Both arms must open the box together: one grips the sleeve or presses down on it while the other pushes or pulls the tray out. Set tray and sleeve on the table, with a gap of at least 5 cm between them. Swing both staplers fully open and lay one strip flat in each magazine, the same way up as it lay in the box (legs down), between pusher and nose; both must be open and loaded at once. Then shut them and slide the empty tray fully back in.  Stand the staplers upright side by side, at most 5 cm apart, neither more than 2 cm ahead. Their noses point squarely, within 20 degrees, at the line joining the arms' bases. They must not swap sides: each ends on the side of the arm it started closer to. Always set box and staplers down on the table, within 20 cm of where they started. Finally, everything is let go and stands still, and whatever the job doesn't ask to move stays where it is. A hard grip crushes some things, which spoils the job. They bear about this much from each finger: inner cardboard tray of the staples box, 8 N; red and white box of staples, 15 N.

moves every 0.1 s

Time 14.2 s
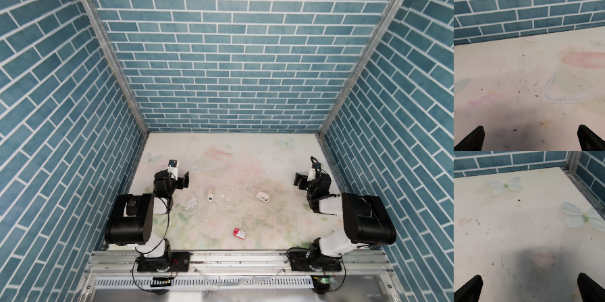C551 R609705380514547587599500484094 L446700382511540591599505486094

L509499492499506501500
L517498484498512503500
L534497469496524506500
L547495459496534508500
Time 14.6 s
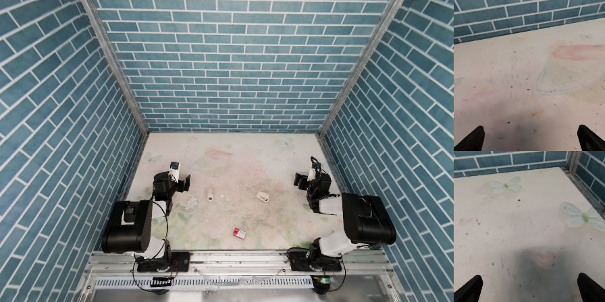C551 R609705380514547587599500484094 L450699377519542588597508475094

L557499451494541509500
L561508445491544510500
L563515440489545511460
L562517438489545511460
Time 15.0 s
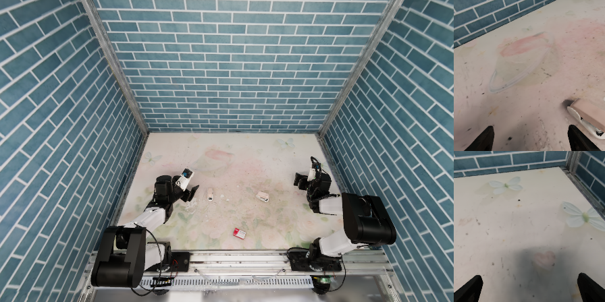C551 R609705380514547587599500484094 L467698363548550572578515439064

L560517437489545511477
L557513439490545510500
L555508441491544509500
L553506442492543509500
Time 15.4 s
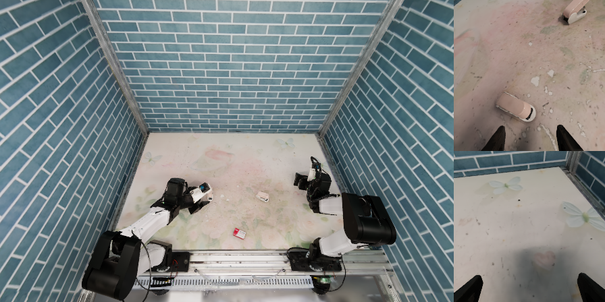C551 R609705380514547587599500484094 L483703348565561545547514413052

L552508441492543509500
L551511441491542509500
L549513442491542509500
L547512443491541508500
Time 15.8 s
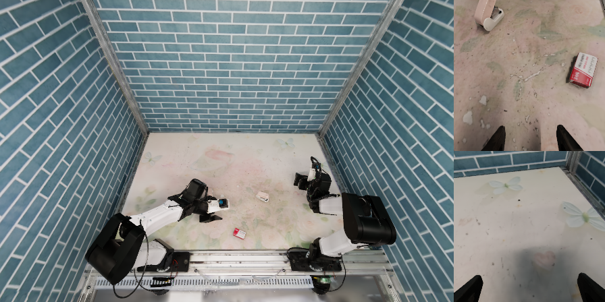C551 R609705380514547587599500484094 L503707329569572505498509400052

L541510450492536507500
L535508455492531505500
L525505465493524504500
L518504472494519503500
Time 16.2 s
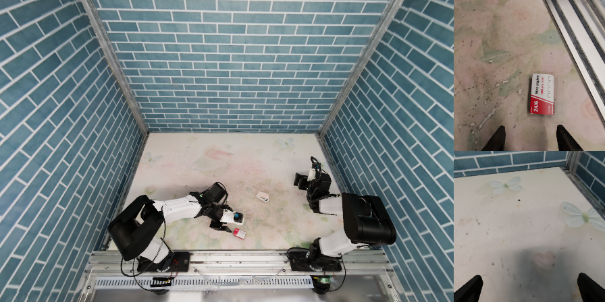C551 R609705380514547587599500484094 L514711317561577481467503406052

L509500481495512501500
L504498487495507500500
L501496490495504499500
L501496491495503499500
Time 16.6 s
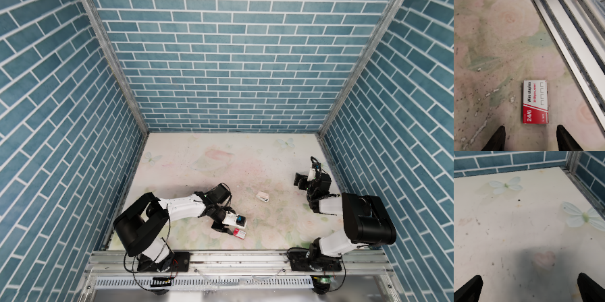C551 R609705380514547587599500484094 L515712315558578477462502408052

L501496492495503499500
L501496492495503499500
L501496493496503499500
L501498495497502499500
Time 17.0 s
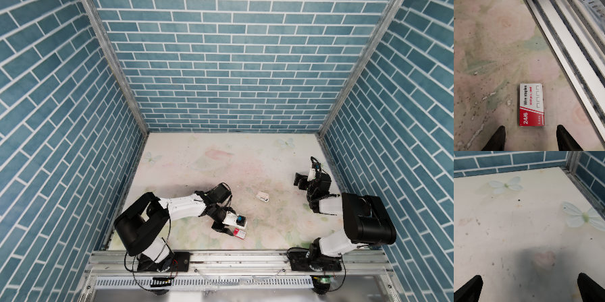C551 R609705380514547587599500484094 L516711314558577474460499408052

L500499496
hold
hold
hold
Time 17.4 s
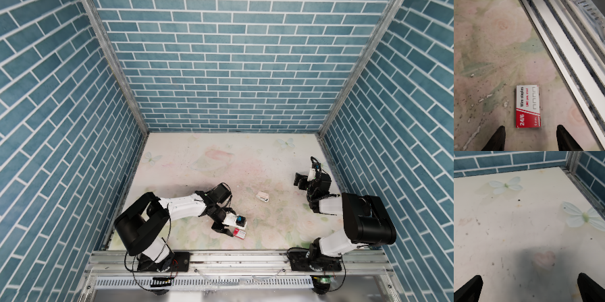C551 R609705380514547587599500484094 L516711313559576472459498409052

hold
L504505500500500497500
L508510499499499495500
L510513499498499493500
L508514497498499495500
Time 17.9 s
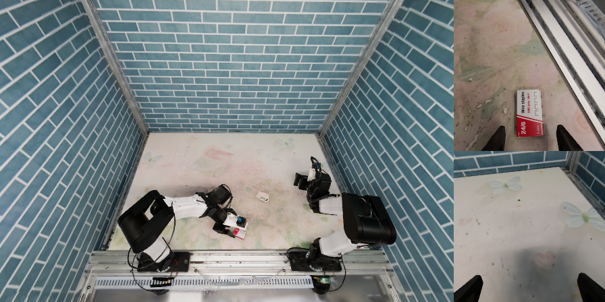C551 R609705380514547587599500484094 L517714313561574471458498409052

L507511498498498496500
L507508499499498497500
L504506499
L503507498
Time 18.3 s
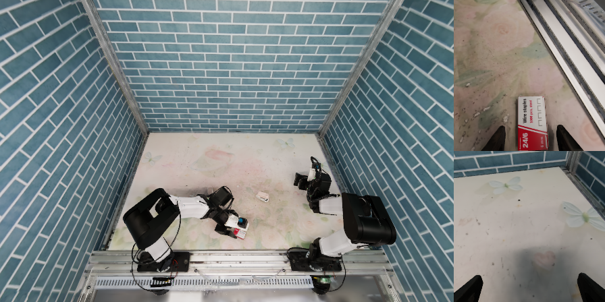C551 R609705380514547587599500484094 L520715313563572471459499409052

L502509498
L501509497
L500509497
L499506498
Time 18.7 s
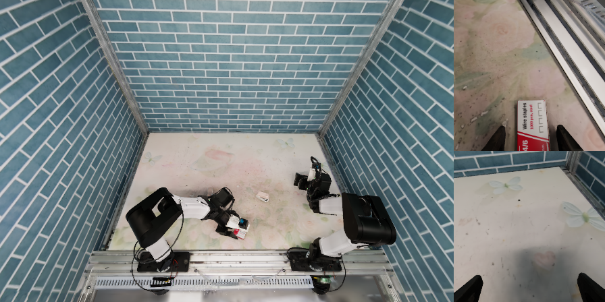C551 R609705380514547587599500484094 L521717312563572471458499409052

L499505499
L498505499500498501495
L497505499499498501495
L497505499499498501495
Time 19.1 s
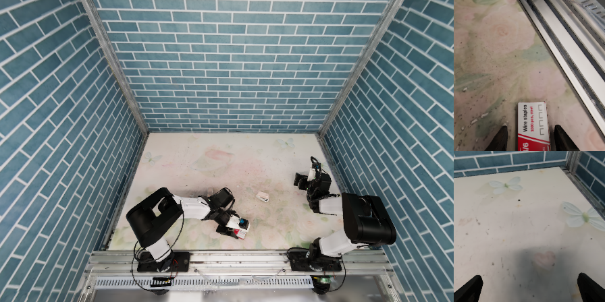C551 R609705380514547587599500484094 L521717312564571471458500409047

L497505499499498501495
L497504500500499501495
L498502501500499501495
L499501501500499500495
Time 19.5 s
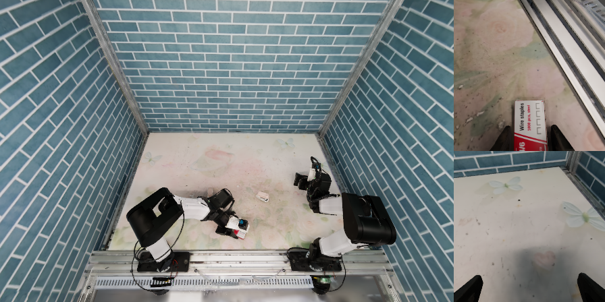C551 R609705380514547587599500484094 L520718312564571471459499409039

L499501501500499500495
L499501501500500500495
L500500501501500500495
L501500501501500500495
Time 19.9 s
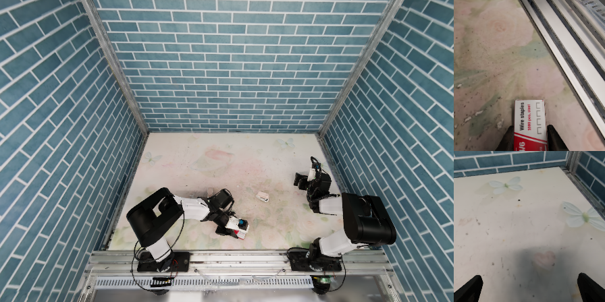C551 R609705380514547587599500484094 L520718311564571471460498409032

hold
hold
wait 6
R489494500500494497500 L500497501
R478488500499488493500 L500495500
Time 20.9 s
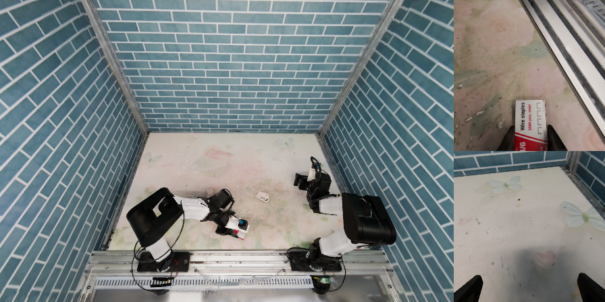C551 R609705380513548587599499485094 L520718312564571471460499409031

R460482498499477486500 L497492501500495500500
R444477498500468481500 L493490502500489500500
R436479494501462478500 L486489504500479500500
R434483491502460476500 L482489506500472500500
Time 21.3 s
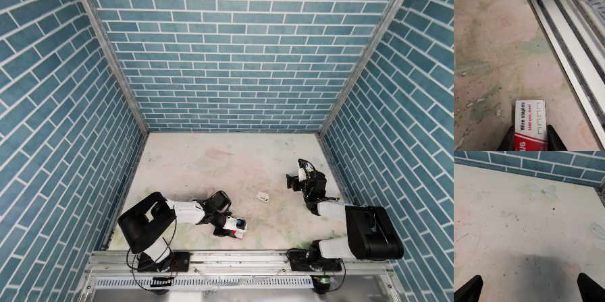C551 R595700379497547588598486511094 L518717311565572476467498406031

R435487486504459476500 L483492509501470499500
R435489483506458476500 L487494512501471498500
R436490479508458476460 L493496512501479498500
R437491475510458477460 L497497511501486498500
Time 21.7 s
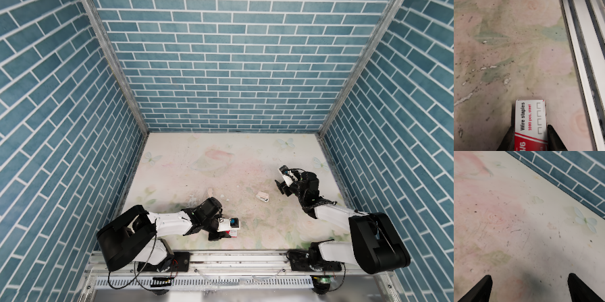C551 R572697373468548582576461552065 L511717312568574495495498400031

R439492471513458478471 L501497509502492497500
R442494468515458479491 L502497506502496497500
R445497463517458480495 L502498505502498497500
R447501458518458481500 L503498504502499497500
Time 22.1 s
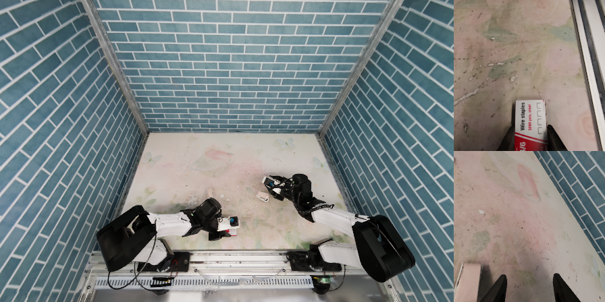C551 R554695364445546570539440570046 L511717313568573498499498400031

R450506453519458483500 L503500503
R453508450520458484500 L502502502
R457509448522459487500 L502501502
R459507448525458489500 L502499502
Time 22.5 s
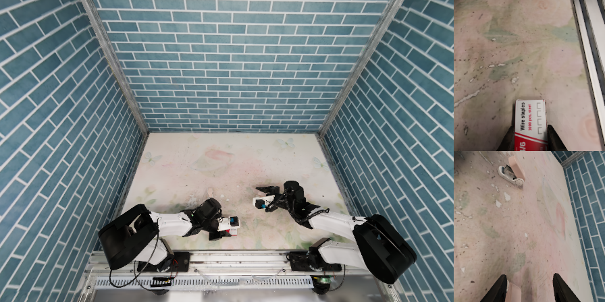C551 R541699351429547552503427569046 L511718314569573498499499400031

R462509446526458492500
R464510445527458494500
R469514442528458496500
R472515441529458499500
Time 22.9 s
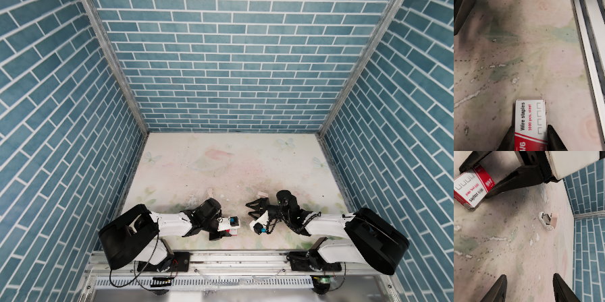C551 R529705332414545525467415541046 L511718314569572499499499400031

R478514447527463501500
R482512453525467504500
R487507465521474506500
R490504473517480506500
